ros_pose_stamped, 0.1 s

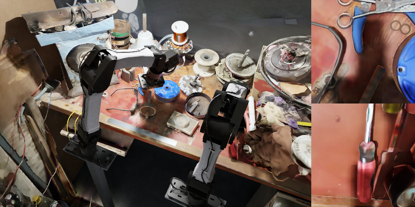R 277 -277 70, -9 -25 -96, 40 -90 20, 41. L 351 134 109, 23 32 -92, 71 -70 -7, 49. Camera -400 -253 999, 58 27 -77, 43 -90 0
right_pose: {position: {x: 0.2772, y: -0.2766, z: 0.0703}, orientation: {x: 0.971, y: 0.195, z: -0.068, w: 0.116}}
right_gripper: {position: 0.0410}
left_pose: {position: {x: 0.3513, y: 0.1339, z: 0.1090}, orientation: {x: -0.906, y: -0.372, z: -0.170, w: 0.107}}
left_gripper: {position: 0.0486}

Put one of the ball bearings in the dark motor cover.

right_pose: {position: {x: 0.2774, y: -0.2765, z: 0.0704}, orientation: {x: 0.972, y: 0.195, z: -0.067, w: 0.116}}
right_gripper: {position: 0.0419}
left_pose: {position: {x: 0.3366, y: 0.1760, z: 0.1197}, orientation: {x: -0.841, y: -0.491, z: -0.185, w: 0.134}}
left_gripper: {position: 0.0503}
